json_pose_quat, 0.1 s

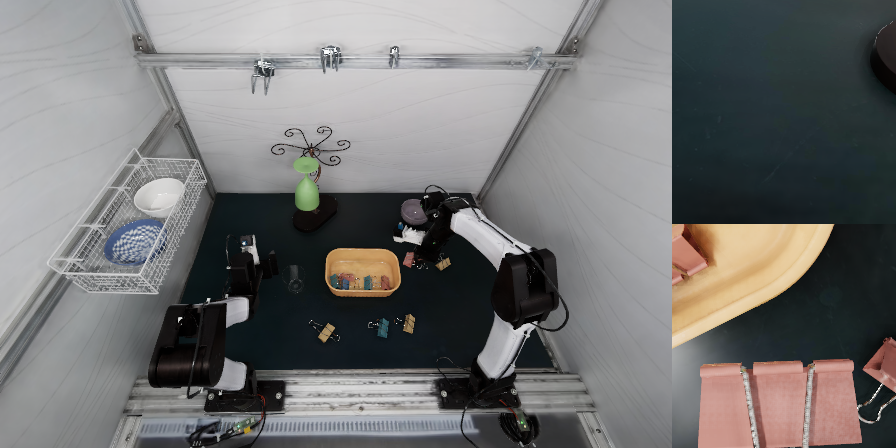R 360 -199 119, 7 16 -98, 89 -46 -1, 16. L 382 319 102, 91 5 -42, 8 -99 7, 88. Camera -133 78 880, 64 -1 -77, -1 -100 1
{"right": {"position": [0.360, -0.199, 0.119], "rotation": [0.050, -0.851, -0.518, -0.072], "gripper": 0.016}, "left": {"position": [0.382, 0.319, 0.102], "rotation": [0.007, 0.841, 0.054, 0.538], "gripper": 0.088}}

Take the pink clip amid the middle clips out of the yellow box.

{"right": {"position": [0.344, -0.282, 0.116], "rotation": [0.005, -0.842, -0.539, -0.005], "gripper": 0.000}}
